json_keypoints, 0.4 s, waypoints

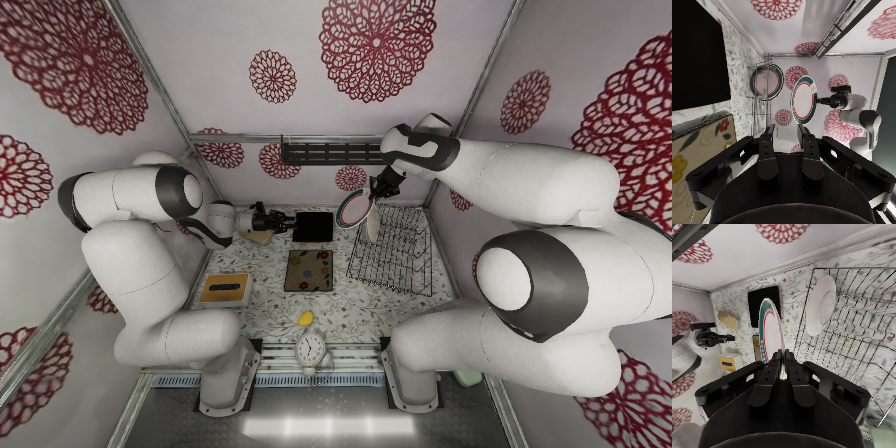R 466 -203 339, 6 41 -91, -8 -91 -41, 5. L 459 124 204, 0 -100 -5, 0 -5 100, 35. Camera -127 -51 896, 64 -1 -77, -1 -100 0
{"right": {"points": [458.6, -252.0, 448.7, 467.2, -191.8, 344.5, 465.2, -214.4, 334.3]}, "left": {"points": [459.4, 244.3, 209.9, 459.4, 123.1, 231.5, 459.3, 125.7, 176.8]}}

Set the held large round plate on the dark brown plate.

{"right": {"points": [458.4, -225.2, 394.6, 462.9, -144.1, 305.7, 462.3, -160.2, 293.3]}, "left": {"points": [459.3, 244.5, 209.6, 459.4, 123.3, 231.0, 459.3, 126.0, 176.3]}}
